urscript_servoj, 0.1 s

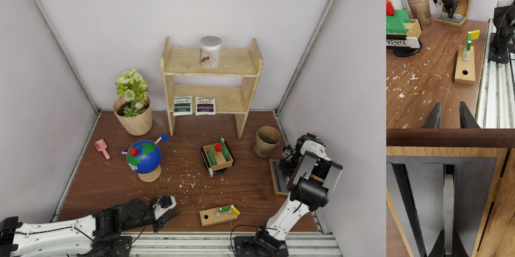R joints -32 108 75 -55 0 -27, 289 -488 29, -1 1 -100, -10 -100 0, 6. L joints -70 47 14 7 -1 0, 101 26 120, 31 -85 -43, -94 -34 -1, 25. Camera -125 -42 883, 64 0 -77, 0 -100 0
servoj([-0.5611, 1.8913, 1.3050, -0.9577, -0.0030, -0.4674]) # right
rq_move(239) # right
servoj([-1.2300, 0.8177, 0.2517, 0.1206, -0.0159, 0.0004]) # left
rq_move(188) # left

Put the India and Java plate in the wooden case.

servoj([-0.5623, 1.8951, 1.3060, -0.9493, -0.0040, -0.4684]) # right
rq_move(255) # right
rq_move(185) # left
